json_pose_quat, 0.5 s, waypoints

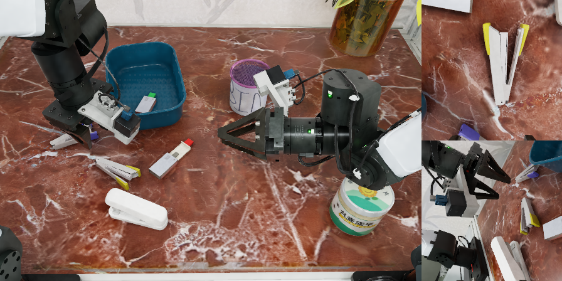R 211 -17 141, 15 97 -17, 44 -22 -87, 38. L 261 216 87, 0 -9 -100, -87 49 -4, 46. Camera -164 24 571, 65 -2 -76, -1 -100 2
{"right": {"position": [0.211, -0.017, 0.141], "rotation": [0.611, -0.754, -0.126, -0.204], "gripper": 0.038}, "left": {"position": [0.261, 0.216, 0.087], "rotation": [0.022, 0.505, -0.862, 0.037], "gripper": 0.046}}

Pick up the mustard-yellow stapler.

{"right": {"position": [0.212, -0.017, 0.141], "rotation": [0.611, -0.754, -0.126, -0.205]}, "left": {"position": [0.256, 0.217, 0.080], "rotation": [0.004, 0.418, -0.908, -0.009], "gripper": 0.045}}
